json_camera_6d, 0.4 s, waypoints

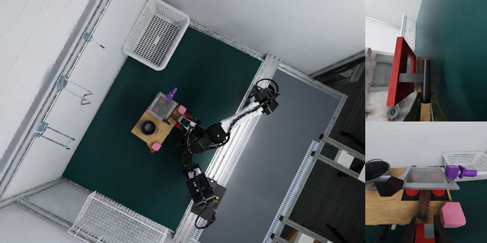R -14 -9 1155, -75 -50 43, 57 -82 4, 25. L 1 57 1324, -19 -92 33, 32 26 91, 14. Camera 1378, 0 -4 -100
{"right": {"position": [-0.014, -0.009, 1.155], "rotation": [-0.332, -0.275, -0.902, 0.568, -0.822, 0.042], "gripper": 0.025}, "left": {"position": [0.001, 0.057, 1.324], "rotation": [0.929, -0.278, -0.245, 0.319, 0.264, 0.910], "gripper": 0.014}}

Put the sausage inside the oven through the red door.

{"right": {"position": [-0.014, -0.009, 1.155], "rotation": [-0.331, -0.275, -0.902, 0.568, -0.822, 0.042], "gripper": 0.024}, "left": {"position": [0.004, 0.056, 1.326], "rotation": [0.931, -0.266, -0.249, 0.321, 0.275, 0.906], "gripper": 0.013}}
